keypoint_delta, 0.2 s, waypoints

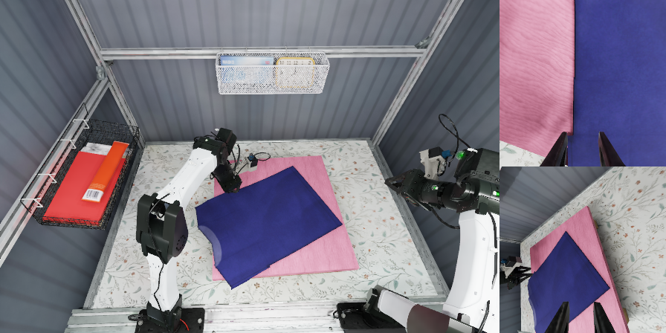R 386 546 382, -34 66 67, 80 58 -17, 24. L -53 727 497, 27 95 13, 47 -1 -88, 30. Camera 882, 0 78 63, 100 0 0

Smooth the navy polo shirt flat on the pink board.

R499500500504503499497497501 L504518505501501497497500505
